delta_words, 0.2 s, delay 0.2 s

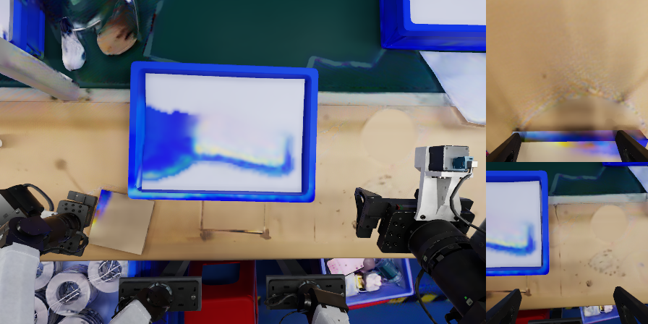R 245 409 -28, 2 88 48, 100 -1 -3, 95. L -365 698 -106, -3 100 0, 23 1 97, 95. Camera 723, 4 100 6, 100 -4 0

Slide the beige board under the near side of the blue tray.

L right 61 near 25 ccw 8 tipright 2
